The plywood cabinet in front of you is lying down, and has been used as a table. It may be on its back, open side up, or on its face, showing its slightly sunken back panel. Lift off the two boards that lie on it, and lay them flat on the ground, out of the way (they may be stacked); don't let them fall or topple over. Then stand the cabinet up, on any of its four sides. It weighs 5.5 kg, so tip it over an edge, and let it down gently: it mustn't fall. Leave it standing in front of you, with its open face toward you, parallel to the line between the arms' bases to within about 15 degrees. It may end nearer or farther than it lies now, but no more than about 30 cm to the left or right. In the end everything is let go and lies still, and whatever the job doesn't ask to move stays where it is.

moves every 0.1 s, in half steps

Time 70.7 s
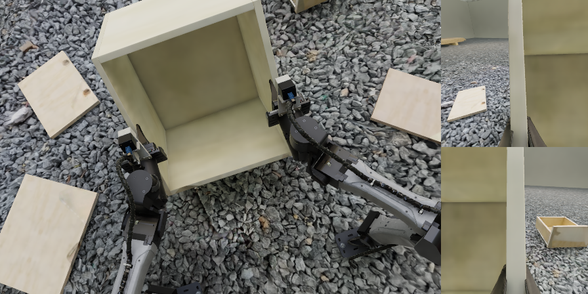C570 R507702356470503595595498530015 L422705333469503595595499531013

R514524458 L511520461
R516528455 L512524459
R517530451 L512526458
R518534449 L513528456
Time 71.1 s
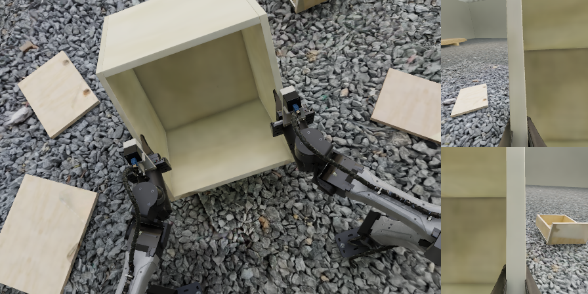C570 R509705351470503595595498530015 L424708327469503595595501531014

R519536447 L514530454
R520540443 L515534452
R520542443 L515536450
R521546442 L517540446
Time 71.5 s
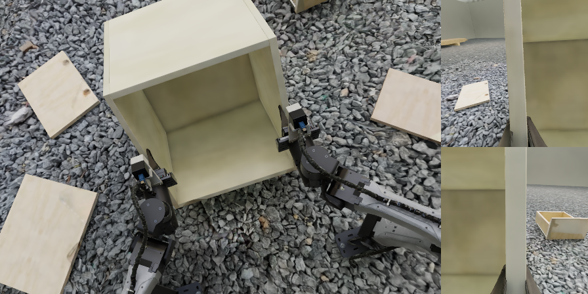C570 R512710342469503595595498531015 L427712318469504595595502531014

R520548439 L517542446
R520552439 L515544446
R519554441 L515546446
R518554443 L513546449
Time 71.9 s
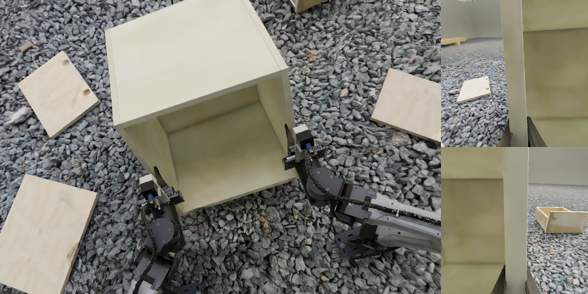C570 R515717333470504595595499530015 L430719309469504595595503531014

R518556445 L513548451
R513554449 L511546455
R515554452 L511544457
R511550457 L509542461
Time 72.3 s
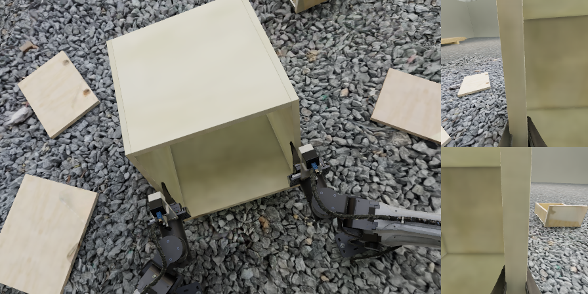C570 R518725324470504595595499530015 L433727301470504595595503530014

R509550461 L506538464502498494490
R508546464 L504534467502498494490
R507544466 L502530468503496493490
R505542470 L500528472503496493490
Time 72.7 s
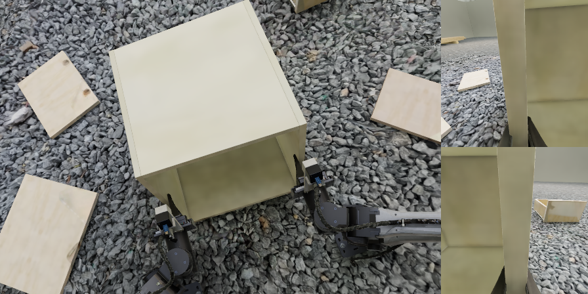C570 R520732318470504595595499530015 L435733295470504595595503530014

R505540472 L499526474503496493490
R503536475 L499524476503496493490
R502534477 L497520480503496493490
R500524485 L497510486503496493490
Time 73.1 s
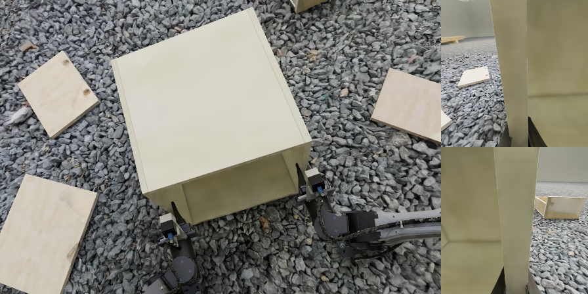C570 R522738315470504595595499530015 L436739291471504596596503529014

R501520487 L495508490503496493490
R498518488 L495506490503496493490
R500518489 L495506491503496493490
R500518489 L495506491503496493490
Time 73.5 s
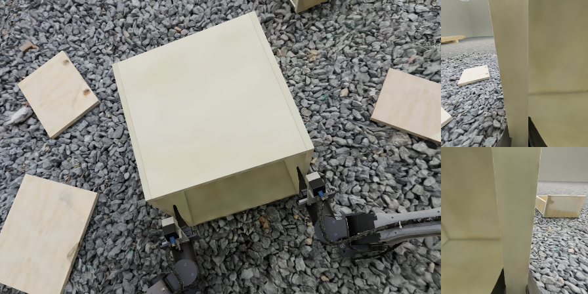C570 R522740313470504595595499530015 L437741290471504595596503529014

R498518488 L495506491503496493490
R497516490 L495504491503496493490
R497516490 L494504493503496493490
R498514493 L494502493503496493490
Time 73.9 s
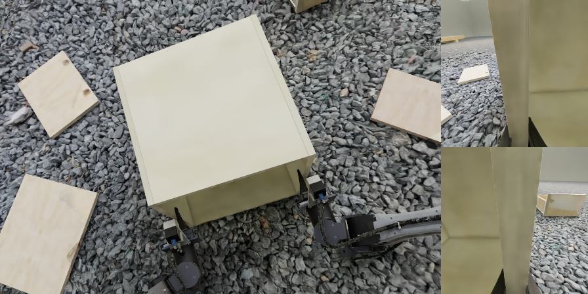C570 R523742312470504595595499530015 L437743288471504596596503529014

R498510495 L493500495503496493490
R496508494 L493498497503496493490
R495508496 L493498497503496493490
R495508496 L493498497503496493490
R495506496 L493496497503496493490
R495508496 L493496497503496493490
R495506496 L493496497503496493490
R495506496 L493498497503496493490
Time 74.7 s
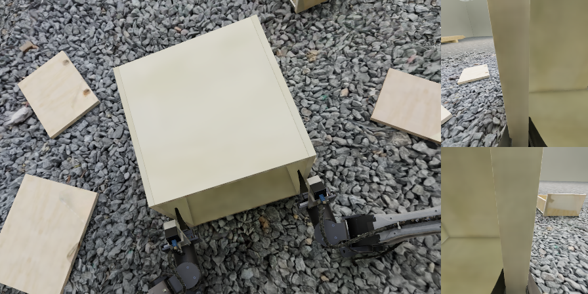C570 R523742312470504595595500530015 L438743288471504596596503529014

R497504497 L492500499502496494490
R497504497 L494500500502496494490
R497504497 L494500500502496494490
R497504497 L494500500502496494490
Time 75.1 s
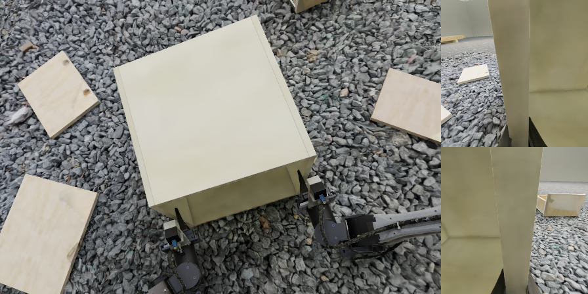C570 R523743312470504595596500530015 L438743288471504596596503529014

R497504497 L494500498502496494490
R497504497 L496500499
R497504497 L494500500
R497504497 L494500498
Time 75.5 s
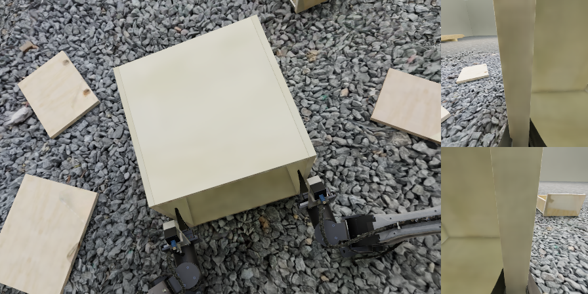C570 R523743312470504595596500530015 L438743288471504596596501529014

R497504497 L494498498
R497504497 L496500499
R497504497 L496500499
R497504497500498500515 L494498498500496500517
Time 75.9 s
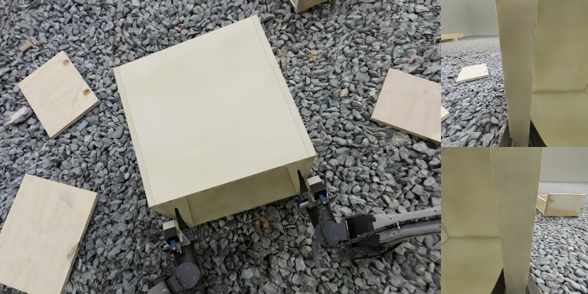C570 R523743312470504595595500530016 L438743288471504596596501529014

R497504497500498500515 L494498498501496498517
R497504497500498500513 L496498499500498500514
L501504503
R502498505 L505506504
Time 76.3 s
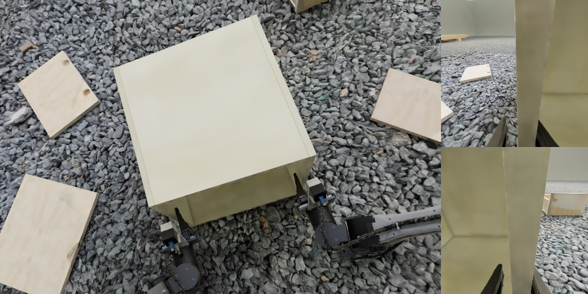C570 R522743310468504595595501532029 L436742287468503595595500532029

R502498505 L505506504
R503496503501502498522 L507506503498504499522
R503496503501502498522 L507506503499504502522
R503496503501502498512 L506504502499502502512
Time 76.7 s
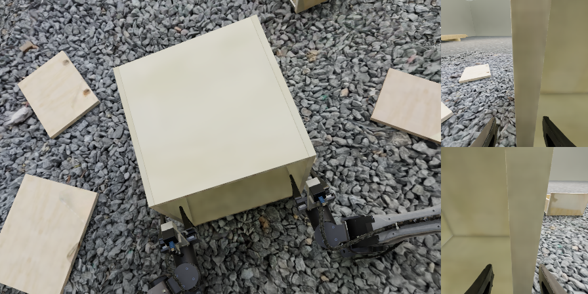C570 R522744311468504595595501532050 L437742288469503595595500531050

R501496503 L504504501
R502496501
hold
R506496485500494500505 L500502485503502499505
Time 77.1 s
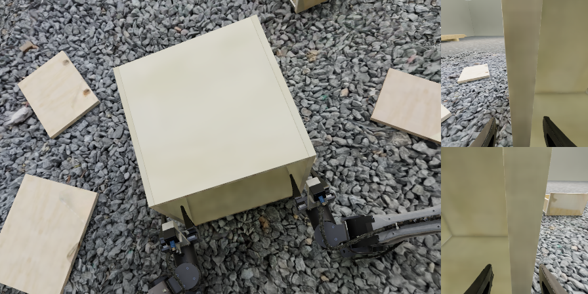C570 R522744311468504595595500532052 L437742288470503595595500530052

R510498469500488500505 L500504468503506497505
R520498454499476502500 L506506451504512495500
R529504449498470499500 L509514444503514499500
R531510460497466492500 L520516454499518504500
